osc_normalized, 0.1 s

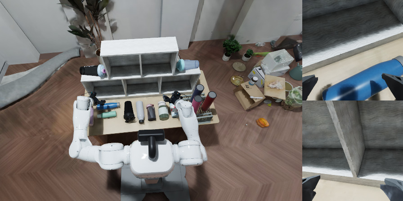R 533 -158 187, 80 37 -47, 30 -93 -23, 79. L 529 417 137, 57 -21 -79, -31 -95 3, 79. Camera -185 7 1361, 50 -2 -87, -3 -100 0

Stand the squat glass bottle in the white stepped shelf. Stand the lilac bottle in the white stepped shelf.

[-0.004, -0.001, -0.001, -0.004, 0.064, 0.013, -1.00, -0.028, 0.090, -0.008, 0.034, 0.114, 0.032, -1.00]
